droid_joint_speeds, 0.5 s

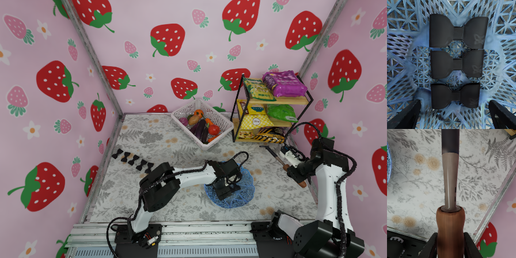R joints -27 62 62 -74 -7 -54, 197 -382 179, 30 -1 -95, 44 -89 15, 30. L joints -64 116 82 -42 1 5, 187 -83 31, 8 -22 -97, -93 -36 1, 82. Camera -123 58 885, 63 -1 -77, -2 -100 0

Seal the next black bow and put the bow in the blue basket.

[0.01, 0.00, -0.01, 0.00, 0.01, 0.01, 0.87, 0.18, -0.32, 0.21, -0.50, 0.10, 0.60, 0.09]
